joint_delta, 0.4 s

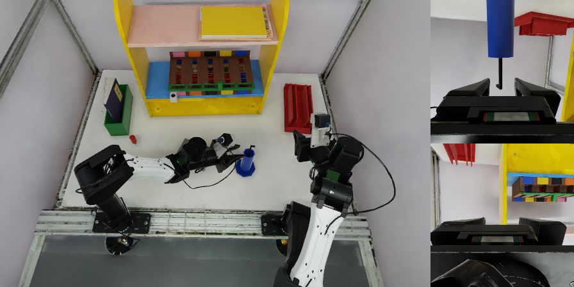R joints -20 30 51 -44 -29 -11, 216 -300 310, 93 17 -33, -17 98 0, 50. L joints -57 96 41 42 12 1, 220 -112 169, 34 -92 -21, 94 35 0, 36. Camera -198 -24 969, 49 -1 -87, 1 -100 1

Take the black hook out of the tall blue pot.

R500500500500500500499 L490555554502490496499
